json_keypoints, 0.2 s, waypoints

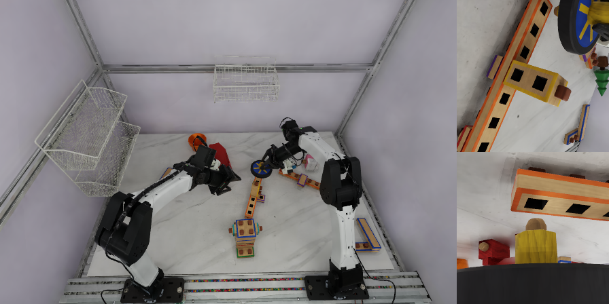R 449 -98 108, -2 70 -71, -100 5 8, 25. L 332 31 148, 20 -71 -68, 29 -62 73, 55. Camera -127 62 878, 65 -1 -76, -2 -100 0
{"right": {"points": [451.5, -182.7, 193.7, 471.1, -99.5, 106.6, 426.8, -97.2, 110.2]}, "left": {"points": [308.0, 115.4, 229.5, 343.1, 7.4, 175.3, 321.1, 53.9, 120.5]}}

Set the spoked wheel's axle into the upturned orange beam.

{"right": {"points": [453.2, -182.5, 193.8, 460.2, -97.1, 109.1, 440.3, -95.9, 111.0]}, "left": {"points": [308.0, 115.2, 229.9, 343.3, 7.4, 175.6, 321.1, 54.0, 120.8]}}
